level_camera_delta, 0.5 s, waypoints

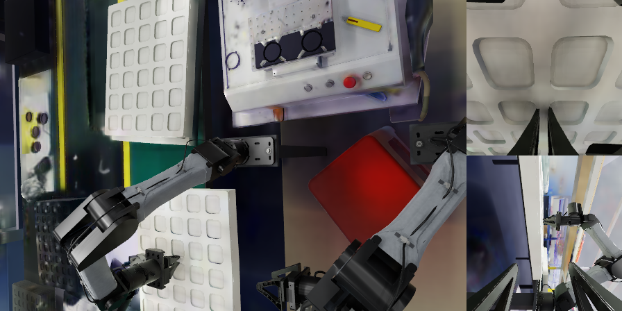R -336 691 -317, -100 1 -6, -1 -100 -2, 76. L -644 694 -323, 0 100 0, -2 0 100, 13. Camera 739, -54 84 -1, 84 54 0

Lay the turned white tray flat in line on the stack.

R500500500500500500499 L502468501502499500487
